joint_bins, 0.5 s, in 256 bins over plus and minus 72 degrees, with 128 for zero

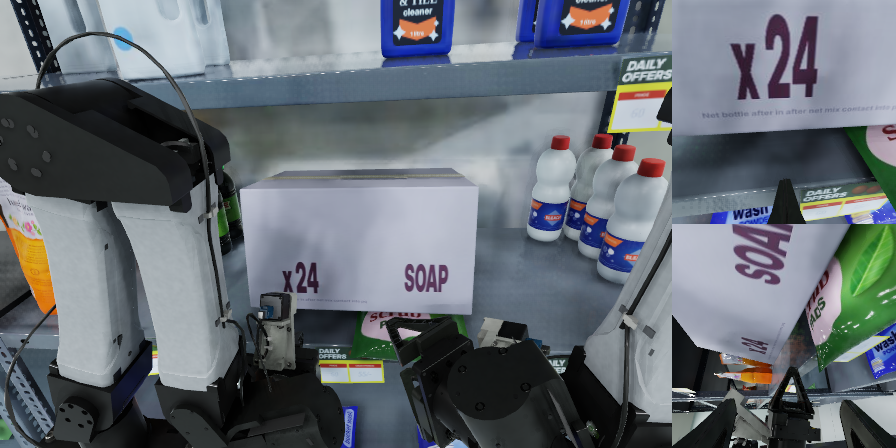R joints 101 96 14 56 65 105, 96 -14 80, 81 55 -19, -6 -23 -97, 75. L joints -92 106 12 28 -81 -66, 161 131 30, 99 -9 -14, -9 -100 1, 0. Camera -249 1 419, 89 14 -44, 13 -99 -6

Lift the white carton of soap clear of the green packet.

133 150 126 151 134 137 207 129 131 127 133 127 129 0
